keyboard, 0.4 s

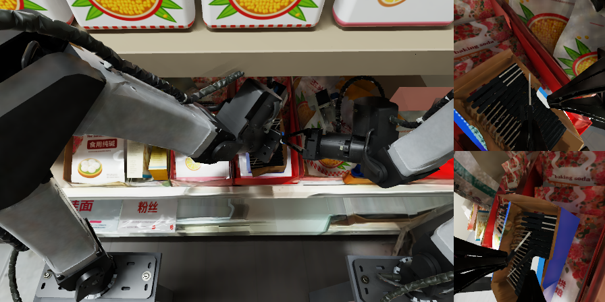R 136 501 347, -78 43 46, 62 64 45, 0. L 89 487 344, 48 71 51, 78 -8 -62, 5. Camera 595, -1 85 53, 100 1 0

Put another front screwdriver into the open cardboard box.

R> a1 s1 L> f14 w3 k1 q3 j3 x4
